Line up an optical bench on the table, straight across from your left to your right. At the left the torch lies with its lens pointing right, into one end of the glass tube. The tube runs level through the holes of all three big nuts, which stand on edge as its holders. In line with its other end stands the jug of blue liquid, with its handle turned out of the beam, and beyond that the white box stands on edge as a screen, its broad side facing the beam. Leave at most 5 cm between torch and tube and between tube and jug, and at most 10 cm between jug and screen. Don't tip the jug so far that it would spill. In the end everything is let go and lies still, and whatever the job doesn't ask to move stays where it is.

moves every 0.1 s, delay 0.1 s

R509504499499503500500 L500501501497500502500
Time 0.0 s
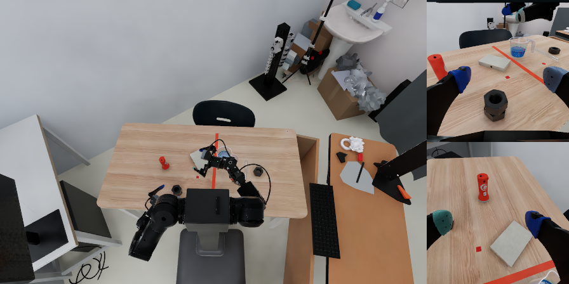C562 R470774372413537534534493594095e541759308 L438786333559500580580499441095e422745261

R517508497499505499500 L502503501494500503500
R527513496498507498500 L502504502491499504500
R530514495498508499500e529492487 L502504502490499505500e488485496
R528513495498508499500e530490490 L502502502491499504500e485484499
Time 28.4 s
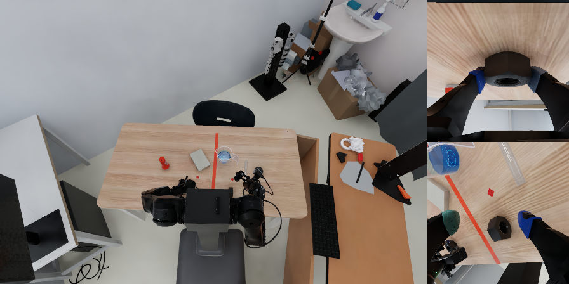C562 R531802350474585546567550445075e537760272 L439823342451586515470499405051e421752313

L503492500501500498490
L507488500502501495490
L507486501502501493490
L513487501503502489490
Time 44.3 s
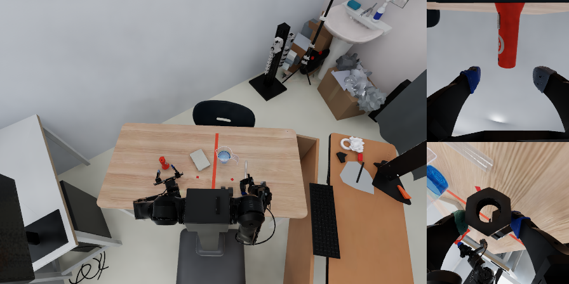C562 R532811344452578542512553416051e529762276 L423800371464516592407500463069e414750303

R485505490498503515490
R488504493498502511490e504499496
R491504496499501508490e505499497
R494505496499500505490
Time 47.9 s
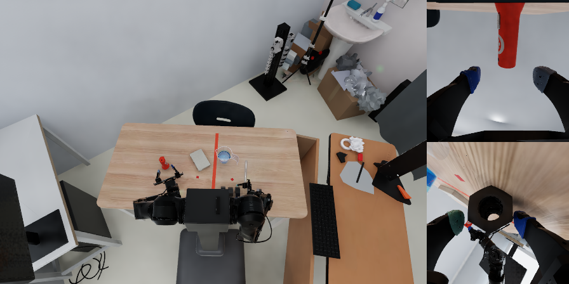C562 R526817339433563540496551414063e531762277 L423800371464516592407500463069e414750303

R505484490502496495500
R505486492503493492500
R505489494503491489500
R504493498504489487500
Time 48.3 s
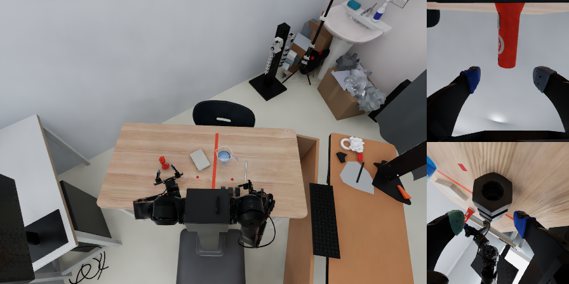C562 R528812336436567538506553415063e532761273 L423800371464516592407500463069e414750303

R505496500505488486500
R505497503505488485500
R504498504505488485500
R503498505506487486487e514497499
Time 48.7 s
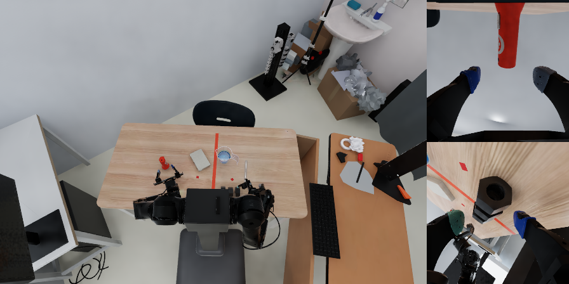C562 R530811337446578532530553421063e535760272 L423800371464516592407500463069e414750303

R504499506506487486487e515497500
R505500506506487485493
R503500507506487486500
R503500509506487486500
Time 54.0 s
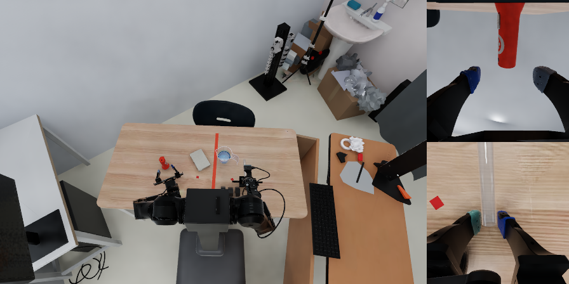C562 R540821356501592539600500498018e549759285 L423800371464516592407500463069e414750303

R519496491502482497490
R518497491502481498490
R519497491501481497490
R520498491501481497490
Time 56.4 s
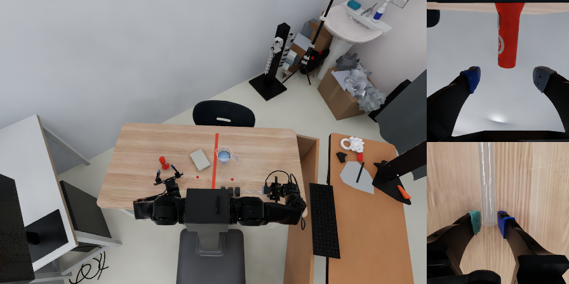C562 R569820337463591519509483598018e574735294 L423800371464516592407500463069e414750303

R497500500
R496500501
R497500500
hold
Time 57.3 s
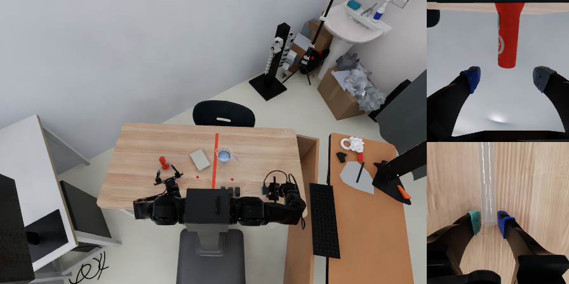C562 R567820337463591519506482598018e574735294 L423800371464516592407500463069e414750303

hold
R499500500
R498500501
R496500501
R494500501
R489500501
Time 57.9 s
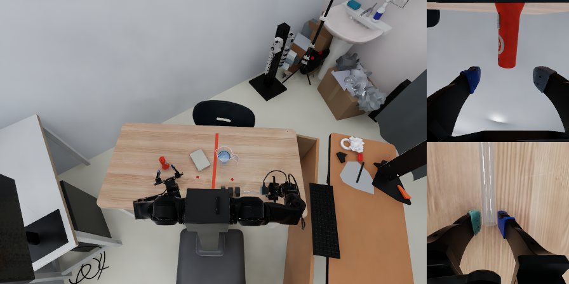C562 R566820338463591519507482598018e574735294 L423800371464516592407500463069e414750303

R487500500
R482499500
R479500500
R475499501
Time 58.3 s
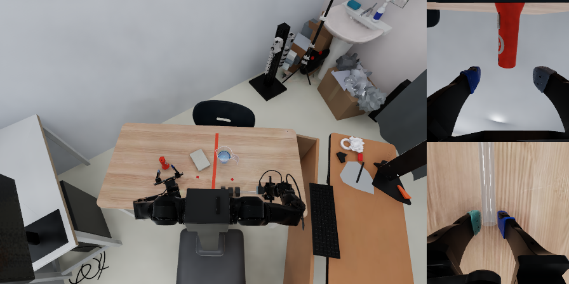C562 R560820338463591519507482598018e574736293 L423800371464516592407500463069e414750303

R473499501e501498503
R469499500e500499504
R468500500
R470499502
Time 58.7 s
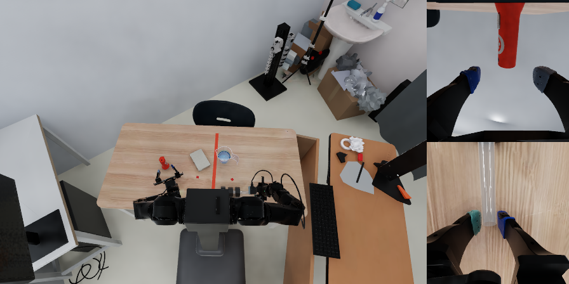C562 R550820338464592519507483598018e574736293 L423800371464516592407500463069e414750303

R470499501
R478499501
R483500501
R486500501
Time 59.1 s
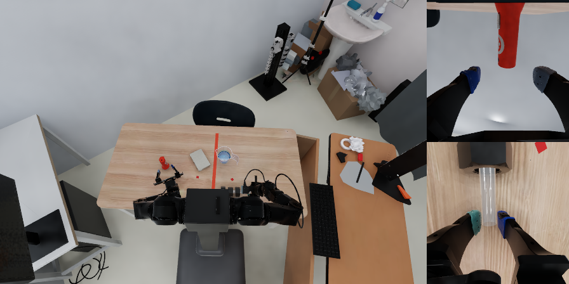C562 R541820339464591519507482598018e573738294 L423800371464516592407500463069e414750303

R485500500e499500506
R488500500e500498507
R492499501
R494499502
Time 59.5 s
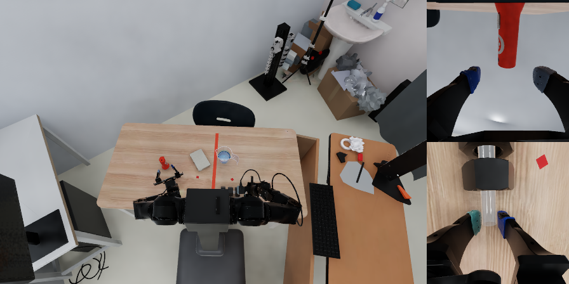C562 R536821338463591518507483598018e573738295 L423800371464516592407500463069e414750303

R493499502
R491499502
R491500502
R495500502
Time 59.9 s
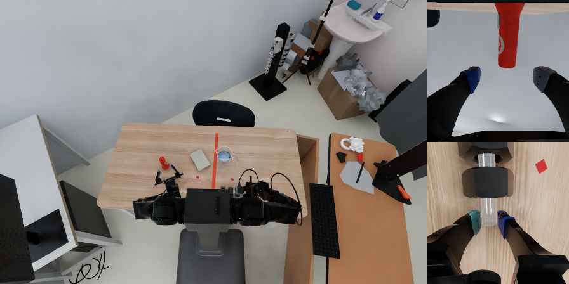C562 R534821339463591518507483598018e572739295 L423800371464516592407500463069e414750303

R498499502
R499499502
R499499502
hold
hold
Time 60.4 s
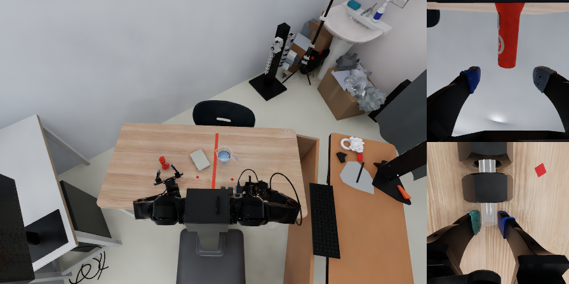C562 R534820339463591518507483598018e572739295 L423800371464516592407500463069e414750303

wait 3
R499501500
R499502500
R500502500
R501502500
R502501500500500500523
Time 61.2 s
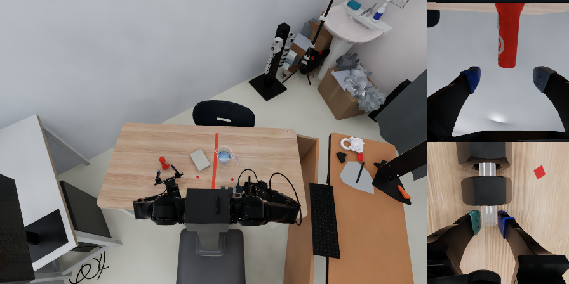C562 R533821339463591519507483598018e572739296 L423800371464516592407500463069e414750303

R501501500500500500523
R501501500500500500518
hold
hold
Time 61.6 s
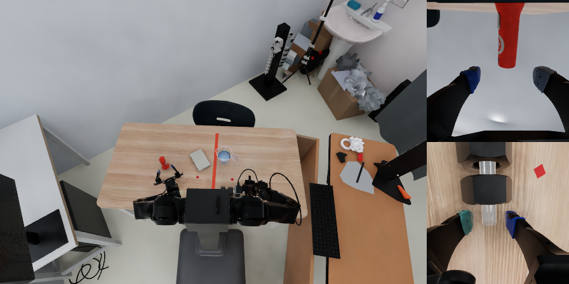C562 R533821339463591519507483598039e572739296 L423800371464516592407500463069e414750303

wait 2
R502494500
R504488500
R504479506500501502500
R503474513500503504500
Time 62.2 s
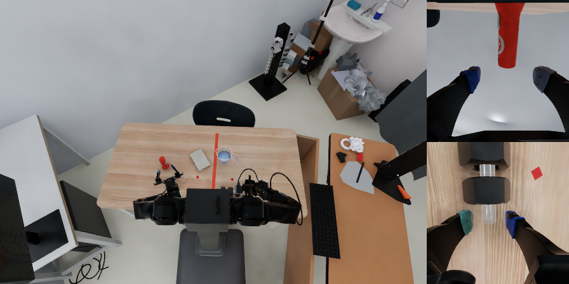C562 R533818339461590518507483598039e573738296 L423800371464516592407500463069e414750303

R494470527501505507500
R488470535501506508500e500495515
R484476537502505509500e497499519
R482484533502504508500
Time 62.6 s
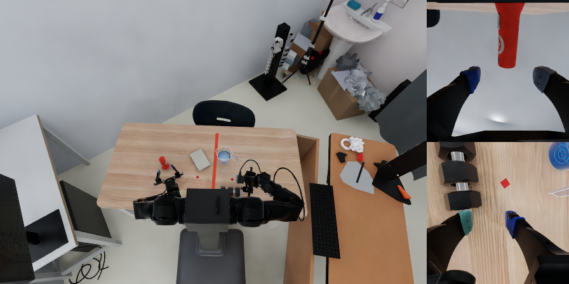C562 R531807350454586523516483597039e574735298 L423800371464516592407500463069e414750303

R481489529500505507500
R488493519500503504500
R488493521501503505500
R484494524500505507500e492502519
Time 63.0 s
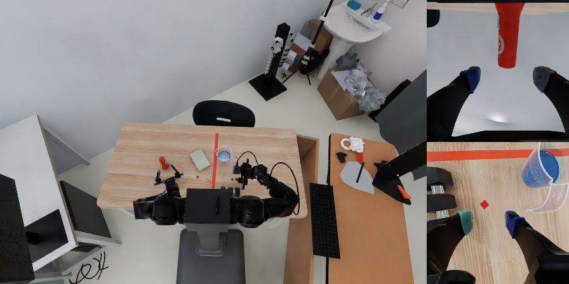C562 R525803360448581526523483596039e571738305 L423800371464516592407500463069e414750303

R478491531501506508500e489502524
R488495519500503504500
R489497516500503504500
R489499517500503504500
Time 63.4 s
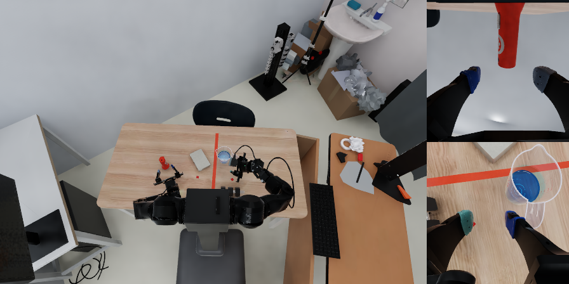C562 R518800371443576531531485594039e567740312 L423800371464516592407500463069e414750303

R486497518500503505500
R490497515500503504500
R493497512500502503500e494498510
R493498509500502503500e495497509
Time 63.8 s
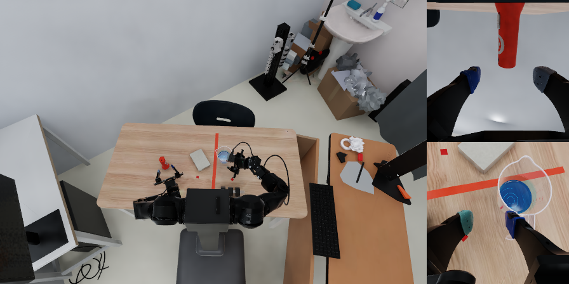C562 R514800376440573533534486593039e564741315 L423800371464516592407500463069e414750303

R495500508
R495501506499501502500
R496499506
R496499506500501502500
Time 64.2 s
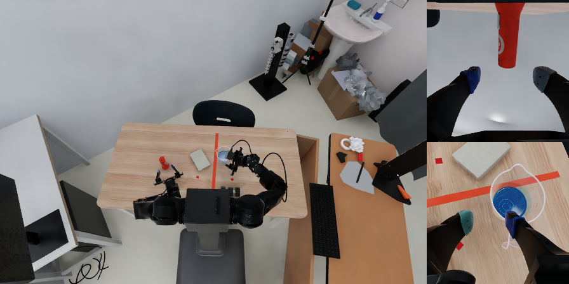C562 R512800379439571534536487592039e562741318 L423800371464516592407500463069e414750303

R495499506
R497500503
R499499502
hold
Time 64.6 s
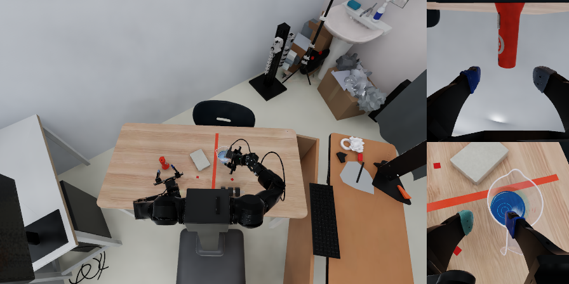C562 R511800381438570535537487592039e560742319 L423800371464516592407500463069e414750303

hold
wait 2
R496504501499501501500
R492508503
R488512505500502500500
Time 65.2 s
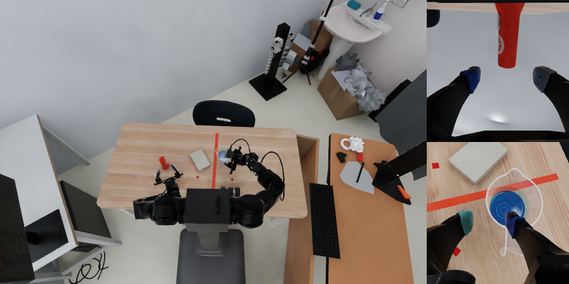C562 R509801382437570535538488592039e559743320 L423800371464516592407500463069e414750303

R489514505
R491513504
R494511503
R495509503
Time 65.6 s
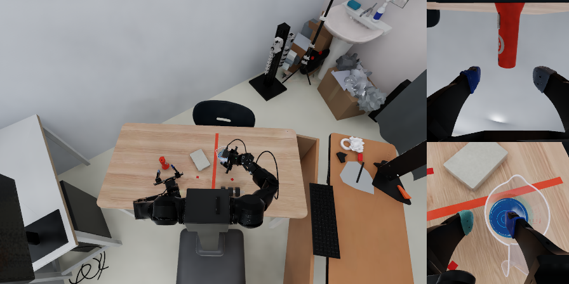C562 R505804384438570536539488591039e554745322 L423800371464516592407500463069e414750303

R495507502500501500500
R496506503
R497506502
R497507502
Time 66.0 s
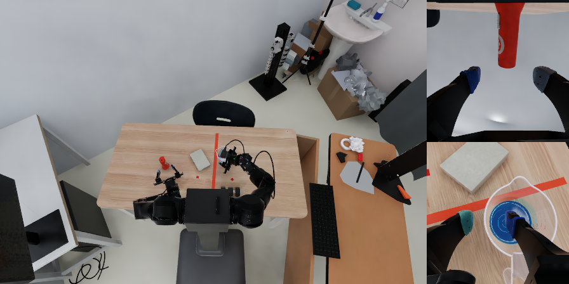C562 R503807385438570536540488591039e551746324 L423800371464516592407500463069e414750303

R496506503
R498504502
R500502501500501499460
R501501501500501499460
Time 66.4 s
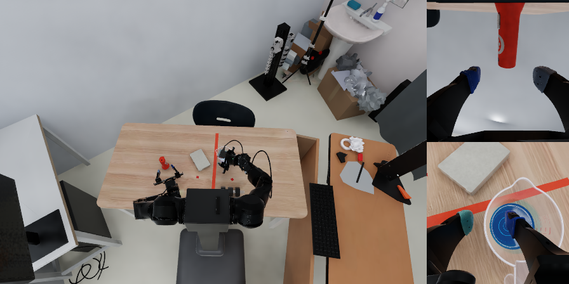C562 R502809386438570536540488591025e548746325 L423800371464516592407500463069e414750303

R501500500500500500475
R500500500500500500495
R500500500500500500495
R500500500500500500495
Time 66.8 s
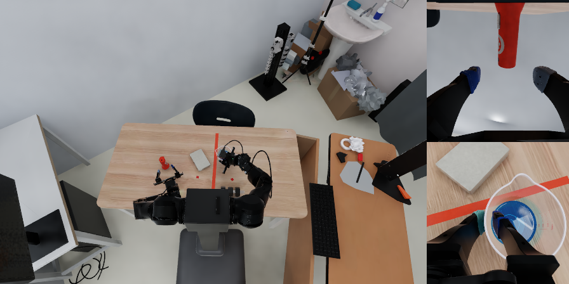C562 R502809386439570536540488591005e548746325 L423800371464516592407500463069e414750303

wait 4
R501497499
R502494499500501500495
R506492494500505501495
R512493490500509501495
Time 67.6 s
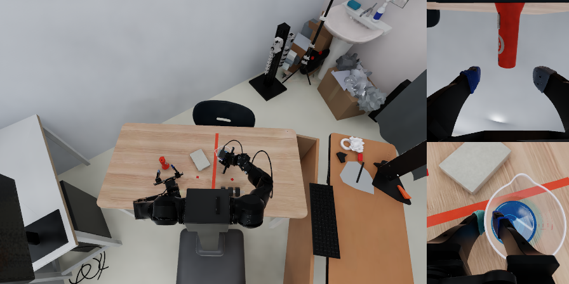C562 R502808385439570537541488591005e550746323 L423800371464516592407500463069e414750303

R518495482500513501495
R520496477500516501495
R523497473500518501495
R523498472500518502495
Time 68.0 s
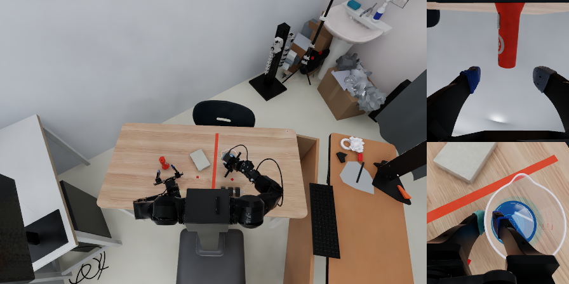C562 R510806379448570549559488580005e560746313 L423800371464516592407500463069e414750303

R524499472500518502495
R525499472500519501495
R525499472499519501495
R524498472500518502495
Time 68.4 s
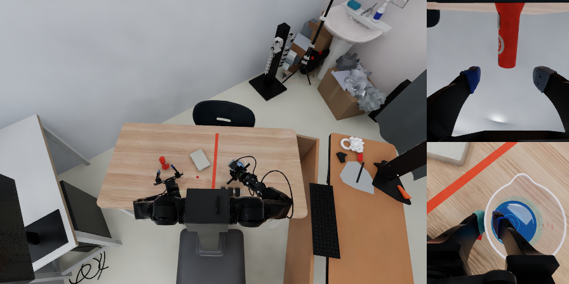C562 R520806368463569561578488561005e567744301 L423800371464516592407500463069e414750303

R525498473500518501495
R525499472500519501495
R525498473500519501495
R524499473500517501495
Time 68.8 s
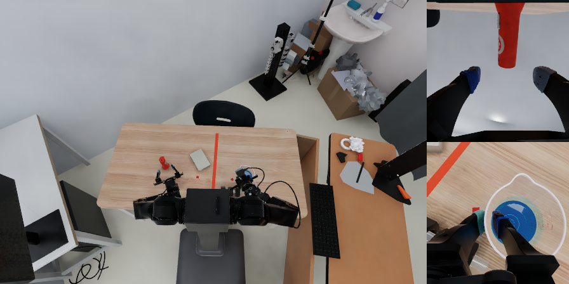C562 R529806357479569570592490537005e571741292 L423800371464516592407500463069e414750303

R516499483500510500495e502496483
R513499486500509500495e501498484
R514498487501511500495
R513499485500510500495
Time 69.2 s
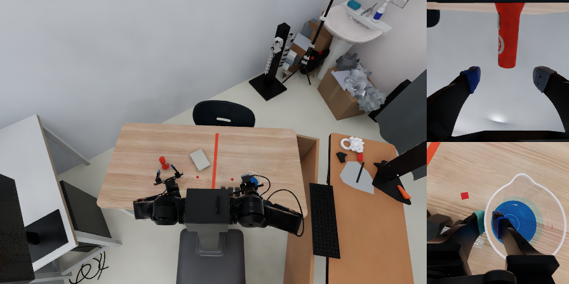C562 R536806349492569572597490520005e572739285 L423800371464516592407500463069e414750303

R509499489500507500495
R508499493501505500495
R508499494501505500495
R508500494500505499495e498500488
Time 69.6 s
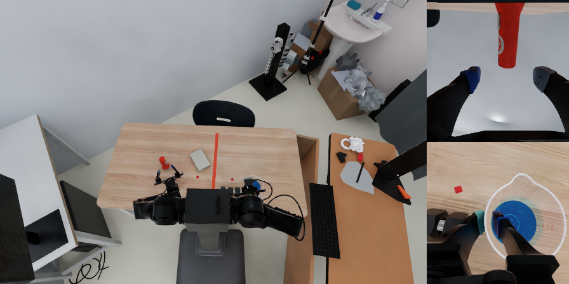C562 R539806345498569572599492510005e572738282 L423800371464516592407500463069e414750303

R507500495500504499495e497501487
R505500495500504501495
R503500496
R502500498501502500495
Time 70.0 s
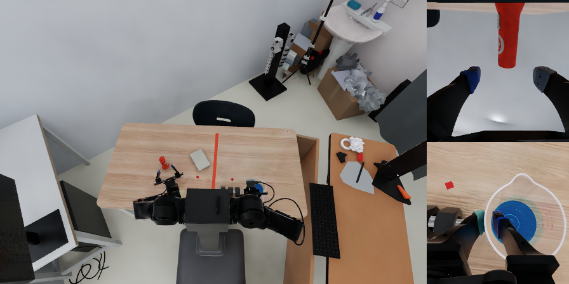C562 R542807342503570572599491504005e571738279 L423800371464516592407500463069e414750303

R503501498
R502502497
R502501499e497502493
Re497502494
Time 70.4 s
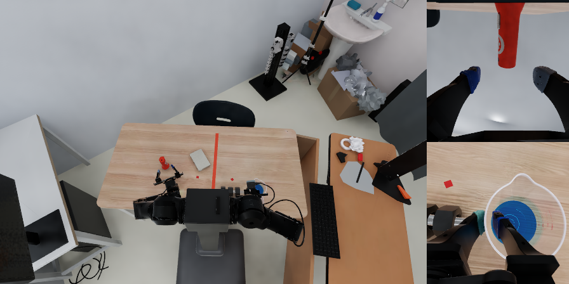C562 R543807342504569572600491503005e571738278 L423800371464516592407500463069e414750303

hold
hold
hold
R501502499500500500495
R501504498499500500495
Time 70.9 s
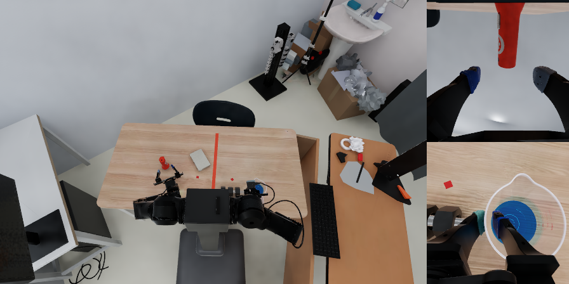C562 R543807342504569572600491503005e570739277 L423800371464516592407500463069e414750303

R502505498
R501505498498500500495
R501503499
Re497503494
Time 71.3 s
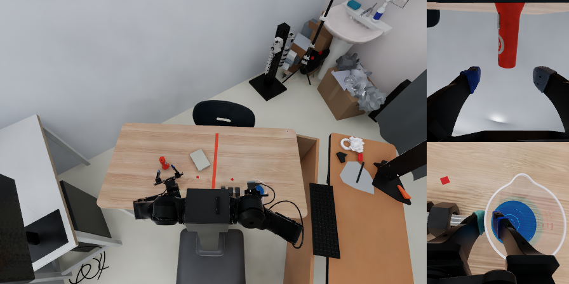C562 R544809341504570571600491503005e570739276 L423800371464516592407500463069e414750303

R500500501500500501529e496503494
R500500500500501500529
R500501499500501500521
R499502498
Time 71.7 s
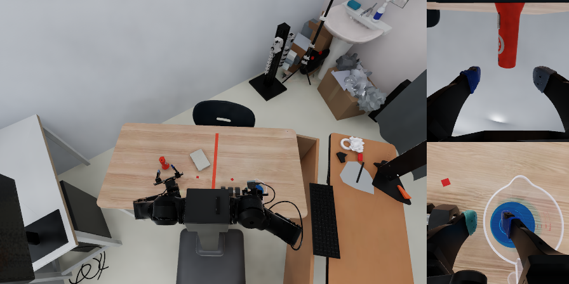C562 R543808342504570572600491503031e569739275 L423800371464516592407500463069e414750303

hold
hold
hold
R500496495
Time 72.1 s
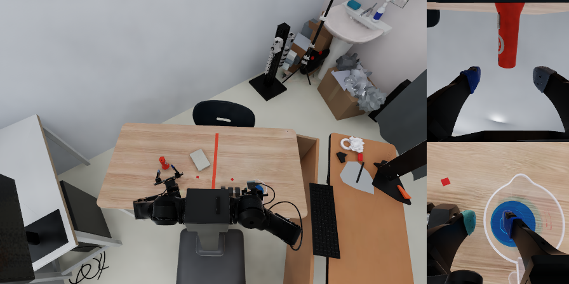C562 R543809341504570572600491503033e569739275 L423800371464516592407500463069e414750303

R500492491
R497484488500498500500
R496479487
R485478495500496500500
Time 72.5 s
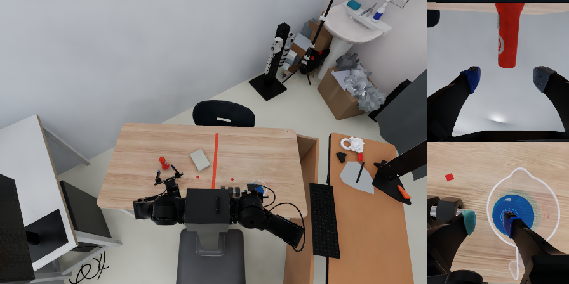C562 R542805337504570571600491503033e571737273 L423800371464516592407500463069e414750303

R476479502500493501500e499499495
R470484513501491501500e493511497
R468491518501492502500
R468493520501492502500
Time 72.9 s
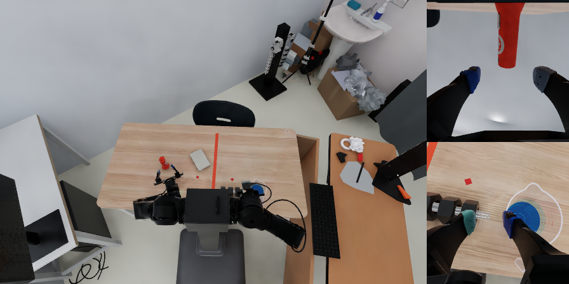C562 R534800338498571570599491512033e570737273 L423800371464516592407500463069e414750303

R469496522501492502540
R468501523501492502540e480527506
R468504523501491502540e476528507
R482502514500496501528
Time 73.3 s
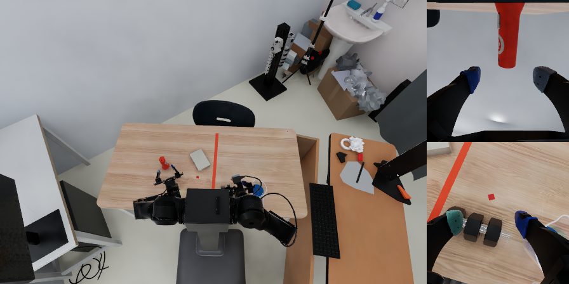C562 R521800346487571569597494525072e565746277 L423800371464516592407500463069e414750303

R484503515501496500516
R476508517500493501505
R469509521500491501500
R483505515501495500500
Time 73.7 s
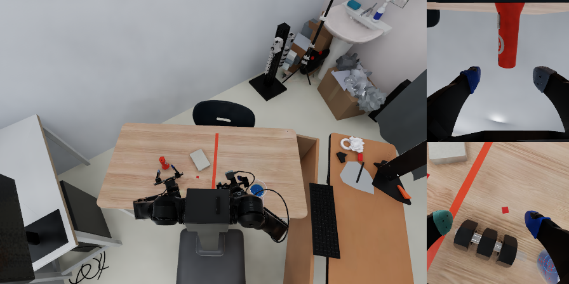C562 R512802353480571567595496532094e559752281 L423800371464516592407500463069e414750303

R482506514501495501500
R476509517500493500500
R469509522500492501500
R482505515500495500500
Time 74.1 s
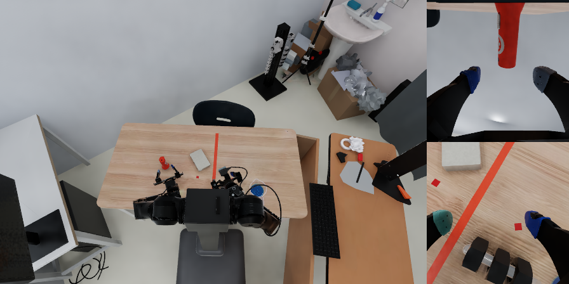C562 R503806359473571565591497540094e553757288 L423800371464516592407500463069e414750303

R483506514500495500500
R476509517500493500500
R469509521501492501500
R482505514501495500500
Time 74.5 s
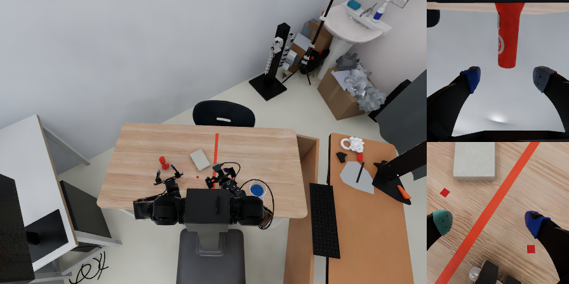C562 R494809365467572562588499548094e547760295 L423800371464516592407500463069e414750303

R486506512500495500500
R484507513500495500500
R482505514501495501500
R485504511501496500500
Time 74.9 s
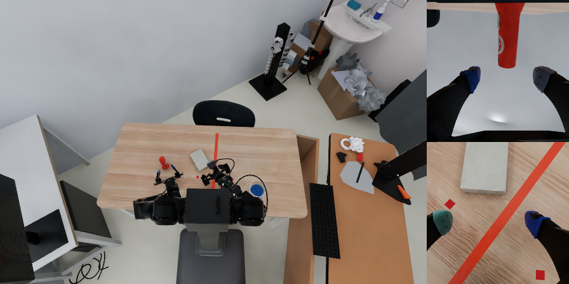C562 R487812370462571559584500554094e541761301 L423800371464516592407500463069e414750303

R490504509500497500500
R491502507
R494502507501498500500
R493502505
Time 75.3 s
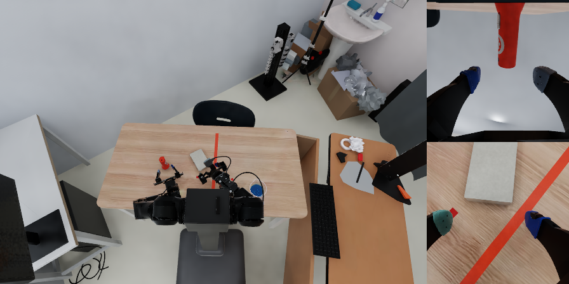C562 R483814373459571557582500558094e537761306 L423800371464516592407500463069e414750303

R494501506501498500500
R493501506
R494501506500498500500
R495500504
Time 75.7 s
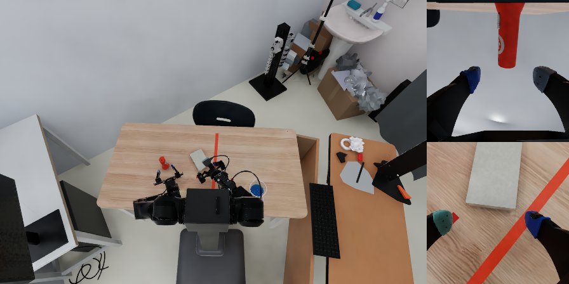C562 R481815375458571557581500559094e535761307 L423800371464516592407500463069e414750303

R499499503
R500499502
hold
R500498501
R500498501
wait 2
R497503504
R495507507
